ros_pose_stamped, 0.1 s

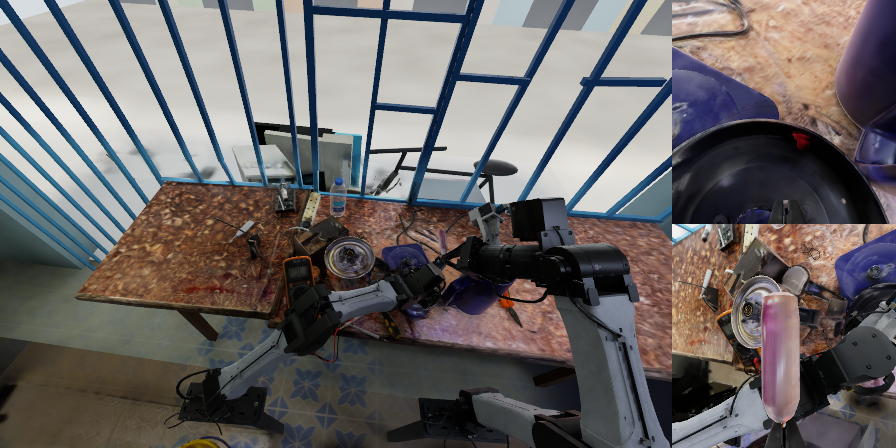R 246 -201 376, 48 49 -73, 2 -84 -55, 4. L 349 -256 64, 52 -52 -68, -71 -71 0, 4. Camera -83 30 858, 65 2 -76, 6 -100 2
right_pose: {position: {x: 0.2456, y: -0.2009, z: 0.3765}, orientation: {x: -0.928, y: 0.062, z: -0.239, w: 0.279}}
right_gripper: {position: 0.0037}
left_pose: {position: {x: 0.3491, y: -0.2561, z: 0.0644}, orientation: {x: 0.846, y: -0.351, z: 0.371, w: 0.151}}
left_gripper: {position: 0.0042}

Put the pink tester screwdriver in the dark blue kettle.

right_pose: {position: {x: 0.2614, y: -0.1630, z: 0.3431}, orientation: {x: -0.947, y: 0.020, z: -0.164, w: 0.276}}
right_gripper: {position: 0.0007}
left_pose: {position: {x: 0.3491, y: -0.2572, z: 0.0546}, orientation: {x: 0.846, y: -0.351, z: 0.372, w: 0.152}}
left_gripper: {position: 0.0023}
